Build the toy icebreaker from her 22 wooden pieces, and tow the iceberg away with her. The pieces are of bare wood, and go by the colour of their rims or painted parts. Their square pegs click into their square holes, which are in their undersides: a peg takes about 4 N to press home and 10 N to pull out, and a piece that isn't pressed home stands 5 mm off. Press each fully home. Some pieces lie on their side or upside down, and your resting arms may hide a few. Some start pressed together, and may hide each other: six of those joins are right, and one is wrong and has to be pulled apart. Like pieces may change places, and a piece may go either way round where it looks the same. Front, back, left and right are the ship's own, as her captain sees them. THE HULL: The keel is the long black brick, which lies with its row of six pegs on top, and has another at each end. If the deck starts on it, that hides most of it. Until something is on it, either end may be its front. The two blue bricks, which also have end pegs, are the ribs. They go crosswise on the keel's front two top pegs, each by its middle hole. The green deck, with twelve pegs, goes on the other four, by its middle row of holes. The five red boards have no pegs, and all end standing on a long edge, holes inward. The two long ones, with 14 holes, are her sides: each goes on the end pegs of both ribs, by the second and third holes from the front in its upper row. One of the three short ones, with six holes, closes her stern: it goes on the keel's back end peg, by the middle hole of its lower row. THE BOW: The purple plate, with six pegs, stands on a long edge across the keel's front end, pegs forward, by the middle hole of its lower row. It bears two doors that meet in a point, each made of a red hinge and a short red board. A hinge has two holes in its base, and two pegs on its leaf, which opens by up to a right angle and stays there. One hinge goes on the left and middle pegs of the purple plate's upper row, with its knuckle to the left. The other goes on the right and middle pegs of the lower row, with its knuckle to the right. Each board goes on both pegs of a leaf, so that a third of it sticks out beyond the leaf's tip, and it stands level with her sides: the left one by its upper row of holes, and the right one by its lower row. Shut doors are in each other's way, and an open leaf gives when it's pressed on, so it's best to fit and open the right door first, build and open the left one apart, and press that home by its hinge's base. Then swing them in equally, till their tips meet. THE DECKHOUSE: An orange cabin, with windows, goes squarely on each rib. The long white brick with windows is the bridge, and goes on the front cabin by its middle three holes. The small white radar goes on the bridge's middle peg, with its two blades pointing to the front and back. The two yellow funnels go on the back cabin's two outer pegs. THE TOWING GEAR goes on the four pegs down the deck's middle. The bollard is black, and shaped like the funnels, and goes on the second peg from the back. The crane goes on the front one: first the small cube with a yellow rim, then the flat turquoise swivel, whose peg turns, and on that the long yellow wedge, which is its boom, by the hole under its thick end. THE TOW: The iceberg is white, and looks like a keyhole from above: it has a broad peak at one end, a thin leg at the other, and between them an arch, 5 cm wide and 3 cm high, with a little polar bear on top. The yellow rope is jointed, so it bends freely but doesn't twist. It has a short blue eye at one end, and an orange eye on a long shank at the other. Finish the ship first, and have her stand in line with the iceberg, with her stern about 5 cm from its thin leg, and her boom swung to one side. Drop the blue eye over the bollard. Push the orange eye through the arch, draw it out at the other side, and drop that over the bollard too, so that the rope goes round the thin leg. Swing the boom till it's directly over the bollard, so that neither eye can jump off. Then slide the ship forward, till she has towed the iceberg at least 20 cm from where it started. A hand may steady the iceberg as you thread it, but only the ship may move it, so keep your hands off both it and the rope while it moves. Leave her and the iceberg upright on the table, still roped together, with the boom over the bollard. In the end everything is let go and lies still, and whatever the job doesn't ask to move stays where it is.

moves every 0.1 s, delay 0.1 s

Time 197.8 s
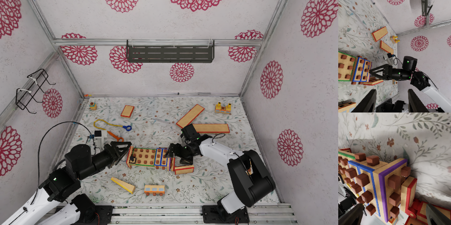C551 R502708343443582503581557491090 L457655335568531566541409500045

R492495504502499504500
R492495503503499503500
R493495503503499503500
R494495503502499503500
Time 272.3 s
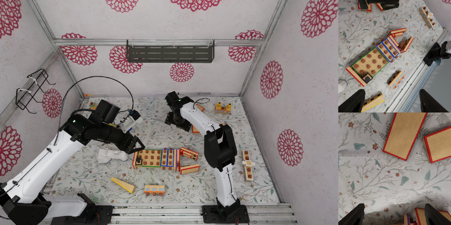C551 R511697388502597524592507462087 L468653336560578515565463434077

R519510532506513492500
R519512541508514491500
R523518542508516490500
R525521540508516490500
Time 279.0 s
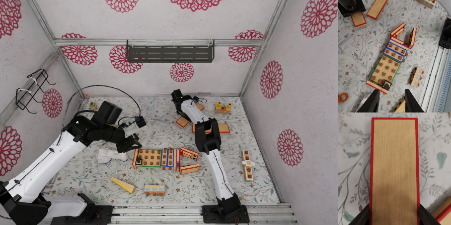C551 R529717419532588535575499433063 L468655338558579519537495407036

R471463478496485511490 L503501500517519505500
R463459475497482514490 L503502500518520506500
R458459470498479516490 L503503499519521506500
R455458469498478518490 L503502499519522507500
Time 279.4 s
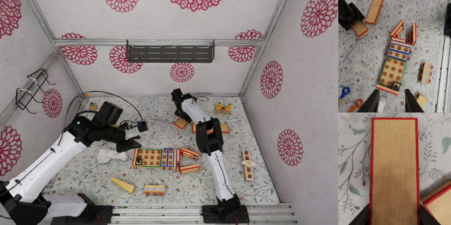C551 R522712411517594529583502444063 L469656339557579521519513403036

R465464479500483514490 L502501499515517505500
R465465481502483515490 L502501499515517505500
R466467477501482516490 L502502500516518505500
R471469478502484513490 L502502499513515505500
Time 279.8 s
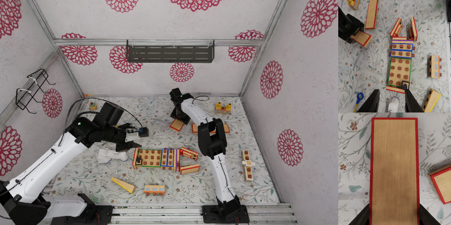C551 R514708402501597524589510456063 L469657339556580523502526404036

R467463478503483515490 L503501498514516505500
R464460476504482517490 L503501498515517505500
R469464479504484515490 L503501498513515504500
R469463475504483516490 L502502498514516505500
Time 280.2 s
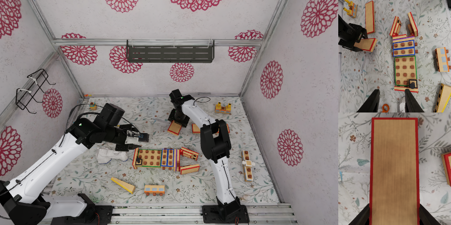C551 R507704394487597520592519467063 L469658339556579525488537408036

R468463473504482517490 L503501499515517506500
R472466475504484515490 L503501498513515505500
R470464472504483516490 L503501498513516505500
R469462470505481518490 L502502499514517506500
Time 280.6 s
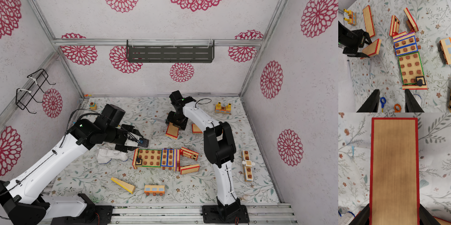C551 R502699387474595516593529477063 L470658340555579526474546415036

R473466472505483516490 L502502498513515505500
R472463469505482517490 L503503498513516506500
R471462467505482519490 L503503498514517506500
R475465470505483517490 L503502498513515505500
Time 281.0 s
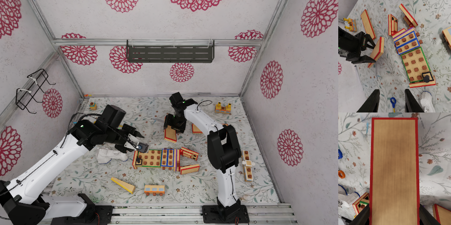C551 R497695377462592510591539489063 L470659340554579528460554425036

R475464467505482518490 L510512502511513504500
R475463464506481520490 L516520505509511504500
R478466467505483518490 L517521506507509503500
R478464463505483519490 L513514505505506502500
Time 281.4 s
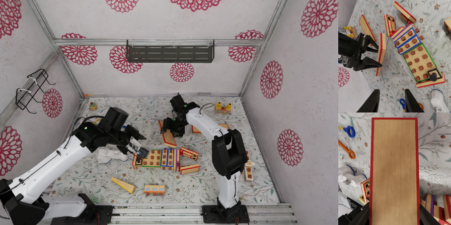C551 R493691367450587502587550499063 L472663341554579528450557435036

R477462462506482521490 L508507503503503501500
R480466465506483519490 L505502501502502500500
R481465463506483519490 L504503499
R482465465506483520490 L503503498
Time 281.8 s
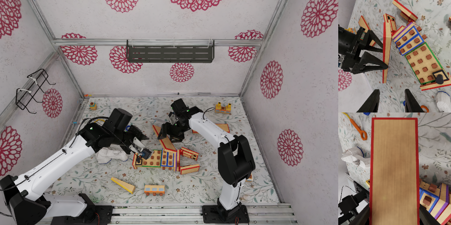C551 R490686358440580496579560509063 L474664343554579530450559437036

R484467464506484519490 L503504498
R486470473506487516490 L502504498
R487471477506488516490 L501504498
R488473479506489515490 L501503499
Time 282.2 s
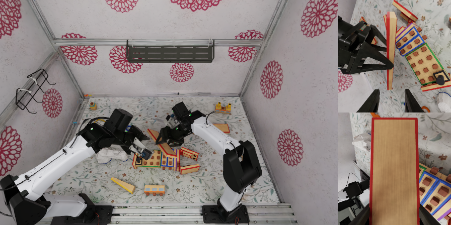C551 R488683350434574491573567515063 L474664342554578530449559437036

R489475478505489514490 L501502499
R490475479505490513490
R490475482506490513490
R491476482505491512490
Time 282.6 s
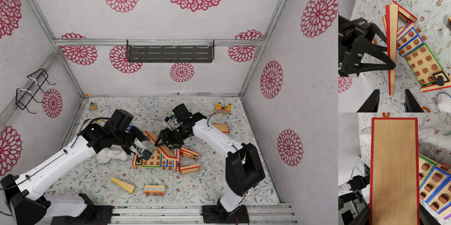C551 R488681346430570487568571519063 L475665342554579529448559438036

R491477483505491512490
R491477483505491512490
R492478483505492512490
R492479486506493511490
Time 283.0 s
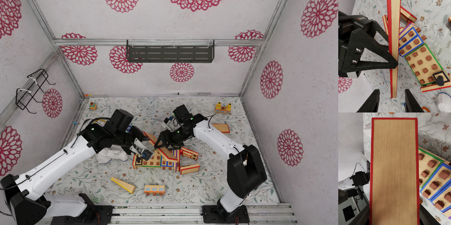C551 R487680343428568485564573521063 L475665342554579529448559438036

R493479489506494510490
R492480491506494509490
R493481492505494509490
R493481492505495508490
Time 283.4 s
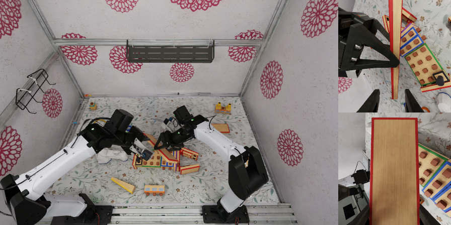C551 R487679342427566484563575522063 L475665342554579529448559438036

R493481492505495508490
R494483493504496507490
R496489496503497505490
R498496499501498503490
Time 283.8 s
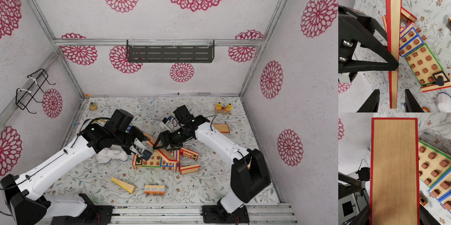C551 R485674340423562484557577528063 L475665342554579529448559438036

hold
R500502500
R501503501
R501503501
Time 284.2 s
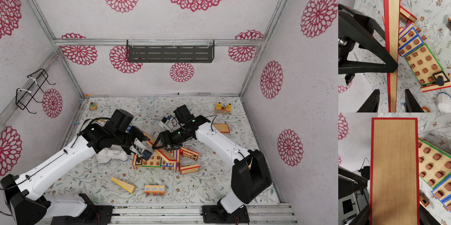C551 R485674340423561483555578529063 L475665342554579529448559438036

R501503501
R501502501
R500502501
R500502501
R500502501
R500502501
R500502501 L503504501
R500502501 L506507502
R500502501 L506507502
R500502501 L506507504
R500502501 L506505504
L506505505
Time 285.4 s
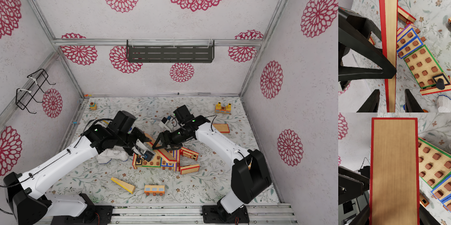C551 R485674340423561483555578529063 L476668342554579528448558437036

L507506505
L506506505
L506505505
L504503504
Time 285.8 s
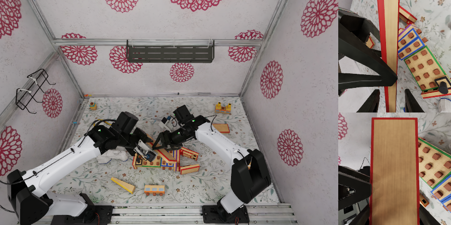C551 R485674340423561483555578529063 L478670343554579528448558437036

L503501503
L502500502
L501500502
hold
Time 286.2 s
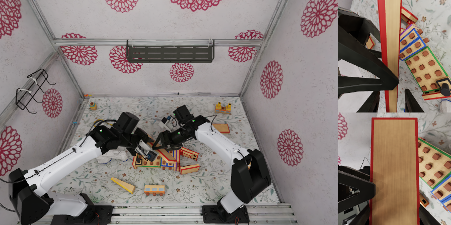C551 R485674340423561483555578529063 L478670343554579529448558437036

hold
L500500501500500500464
L500500501500500500464
L500500501500500500486
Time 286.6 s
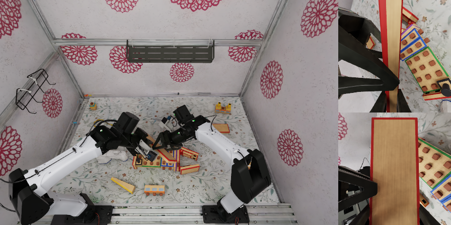C551 R485674340423561483556578529063 L478670343554579529448558438015

L500500501500500500486
L500500501500500500486
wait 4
R500500500500500500515
R500500500500500500515
R500500500500500500514
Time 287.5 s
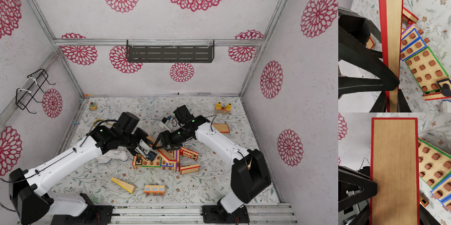C551 R485674340423561483556578529076 L479671344554579528448558437015

L500497499
L500495499
L500495499
L500495499
L500495499
L500495500
L499495500
R509494502 L500496500
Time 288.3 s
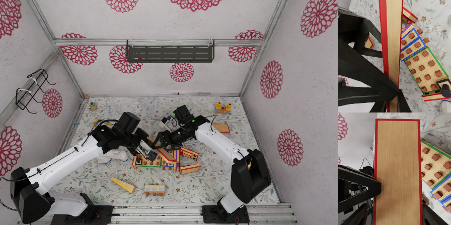C551 R485674340423561483555578529076 L479671344554579528448558437015

R516489505 L500497500
R521483504
R523477505
R520487512497504498500
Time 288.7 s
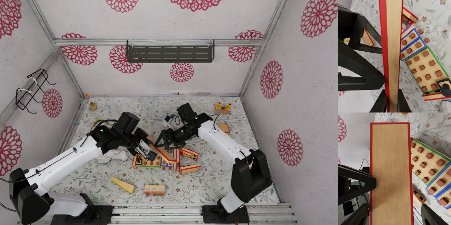C551 R490672343423562485557577527076 L479671343554579529448558437015

R518497520493509495500
R517507528489514492500
R519512533487517490500
R521513534486519489510
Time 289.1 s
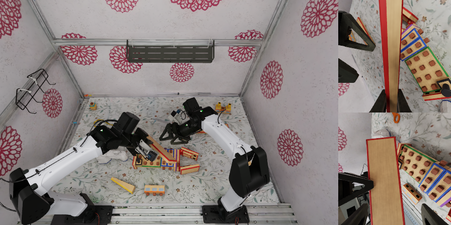C551 R495672351425565489564576514076 L479671343554579529448558437015

R523512534487520489510
R524513533487521489506
R526514532487521489500
R528515532486521489500
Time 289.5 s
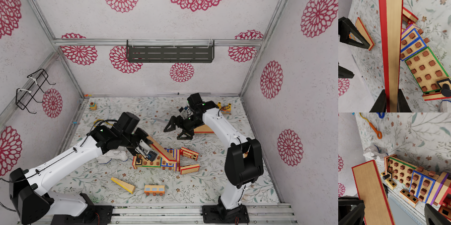C551 R502677362430571495571570492086 L479671343554579529448558437015

R529515532486521489500
R531516530486522490500 L505501513496494501490
R532516528486522490500 L510502526492487503490
R533517526486522490500 L515508537488482505490
